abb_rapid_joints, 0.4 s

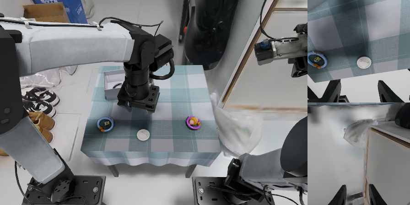R joints -28 75 87 -83 0 -115, 228 -351 269, 29 -15 -94, 95 -3 30, 36. L joints -44 96 71 -66 -1 -32, 209 29 106, 0 1 -100, -22 -98 -1, 58. Camera -107 -19 571, 60 1 -80, 1 -100 0
T_ROB_R: MoveAbsJ [-27.6,74.8,86.6,-82.8,-0.1,-114.7], vmax, fine, tool0;
T_ROB_R: g_MoveTo 36.3;
T_ROB_L: MoveAbsJ [-44.1,95.8,71.1,-66.0,-0.6,-31.6], vmax, fine, tool0;
T_ROB_L: g_MoveTo 58.2;

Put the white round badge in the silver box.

T_ROB_R: g_MoveTo 36.0;
T_ROB_L: MoveAbsJ [-48.2,93.6,63.4,-60.6,-0.1,-38.1], vmax, fine, tool0;
T_ROB_L: g_MoveTo 59.3;
